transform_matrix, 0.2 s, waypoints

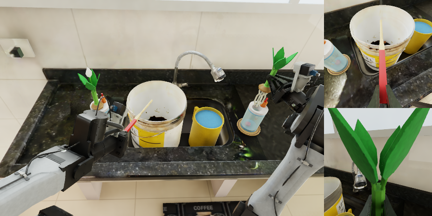R 437 -423 289, 91 40 13, 41 -91 -1, 16. L 275 94 184, 74 -37 -56, -45 -89 -1, 10. Camera -120 6 702, 70 -6 -71, -4 -100 4
right matrix: -0.115 0.409 0.905 0.437 -0.067 -0.912 0.404 -0.423 0.991 -0.014 0.132 0.289; gripper: 0.016
left matrix: 0.496 -0.448 0.743 0.275 -0.254 -0.894 -0.369 0.094 0.830 -0.005 -0.558 0.184; gripper: 0.010

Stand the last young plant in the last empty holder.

right matrix: -0.124 0.410 0.904 0.443 -0.061 -0.912 0.406 -0.433 0.990 -0.005 0.138 0.287; gripper: 0.014
left matrix: 0.489 -0.448 0.748 0.275 -0.245 -0.894 -0.375 0.093 0.837 0.000 -0.547 0.183; gripper: 0.000
